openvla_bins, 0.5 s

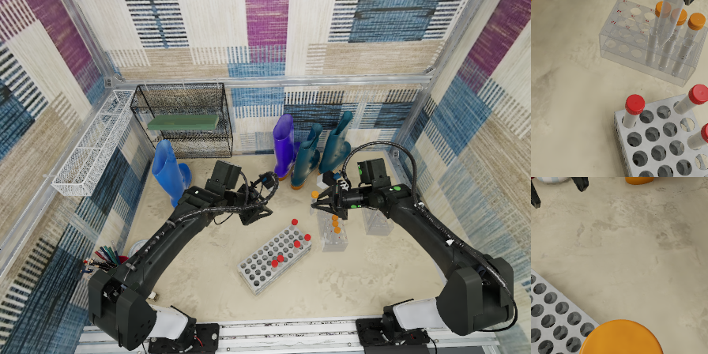R 152 79 766, -86 17 48, 21 -75 63, 14. L 2 90 751, 71 19 68, 39 70 -60, 33. Camera 887, -1 -63 -78

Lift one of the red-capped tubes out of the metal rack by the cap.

182 128 127 129 157 165 27 140 148 141 131 118 106 117
